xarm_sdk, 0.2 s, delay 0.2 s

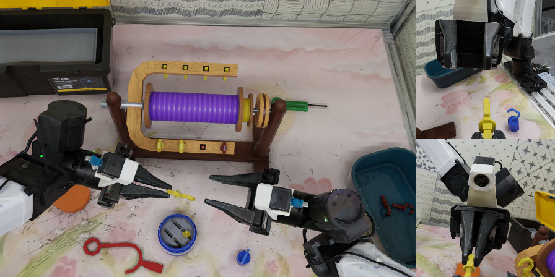R 191 -51 246, 17 97 16, 95 -20 25, 30. L 200 34 219, -25 -96 -10, -95 26 -16, 6. Camera -3 -11 843, 43 -4 -90, -1 -100 4
right.set_servo_cartesian([190.7, -50.8, 246.1, 57.0, -72.9, -157.9])
right.set_gripper_position(292)
left.set_servo_cartesian([200.4, 34.2, 219.3, -122.7, -79.1, -162.4])
left.set_gripper_position(60)

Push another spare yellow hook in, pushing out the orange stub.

right.set_servo_cartesian([190.9, -51.0, 245.9, 57.0, -72.9, -157.8])
right.set_gripper_position(287)
left.set_servo_cartesian([208.8, 34.9, 255.0, -73.0, -76.0, -209.9])
left.set_gripper_position(0)
